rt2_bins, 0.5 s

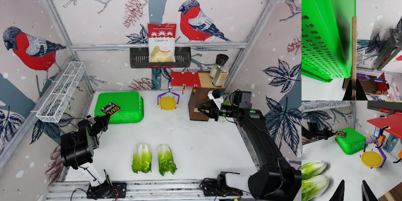R 317 -197 306, 45 83 -33, 87 -49 -6, 28. L 400 342 126, 87 -46 -15, 15 -4 99, 5. Camera -130 67 884, 66 0 -75, -2 -100 -1

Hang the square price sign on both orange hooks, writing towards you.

0 128 128 128 128 128 128 178 114 80 147 151 102 96 255
